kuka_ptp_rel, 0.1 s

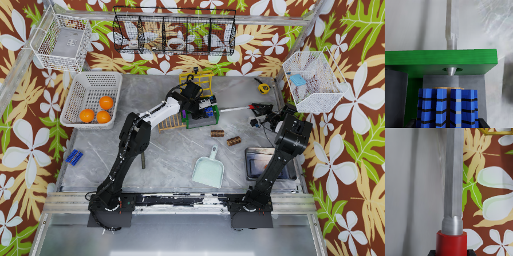R joints -27 126 64 31 -66 -112, 487 -377 69, 72 66 -20, 23 5 97, 24. L joints -37 139 119 -35 20 36, 441 -113 80, 22 -61 -76, -97 -19 -13, 48. Camera -161 -26 981, 49 -2 -87, 0 -100 2

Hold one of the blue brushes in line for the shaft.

R: GRIP(17.9)
L: PTP_REL {A1 0.01, A2 0.02, A3 -0.14, A4 0.04, A5 0.00, A6 0.00}
L: GRIP(4.1)
